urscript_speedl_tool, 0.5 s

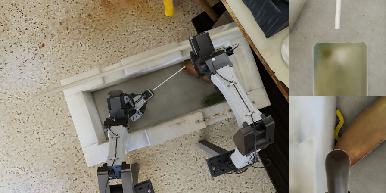R 215 1029 196, 5 97 22, 37 19 -91, 15. L -16 1125 42, 49 78 39, 63 -1 -78, 44. Camera 1313, 0 100 5, 100 0 0

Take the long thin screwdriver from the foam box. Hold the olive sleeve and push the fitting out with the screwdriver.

speedl(in_tool([-0.029, 0.159, 0.010, -0.14, -0.16, 0.06]), a=5) # right
rq_move(255) # right
speedl(in_tool([0.002, -0.018, 0.025, -0.01, -0.25, 0.18]), a=5) # left
rq_move(255) # left
